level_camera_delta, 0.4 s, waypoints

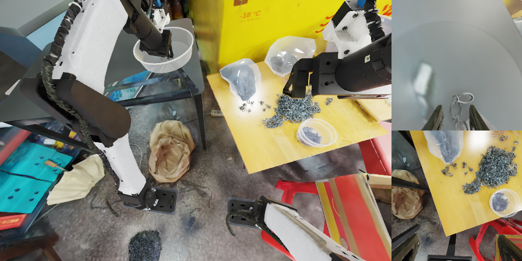R 226 234 202, 3 88 47, 100 1 -9, 93. L -141 287 472, 15 86 49, 95 0 -30, 32. Camera 548, -10 89 45, 99 11 0

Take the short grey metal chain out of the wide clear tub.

L501504499499501500490
